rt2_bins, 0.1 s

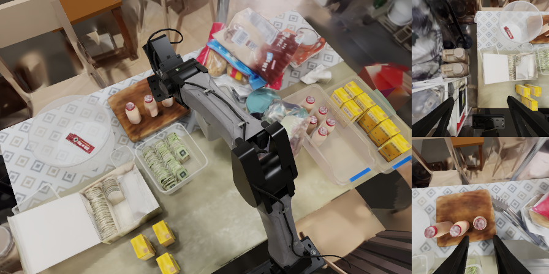R 561 -198 147, 59 -5 -80, -8 -100 0, 42. L 280 291 306, 47 1 -88, 1 -100 -1, 92. Camera 76 -56 828, 38 -21 -90, -48 -88 0

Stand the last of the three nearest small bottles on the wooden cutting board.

0 119 127 133 128 128 128 135 128 128 128 128 128 128 0
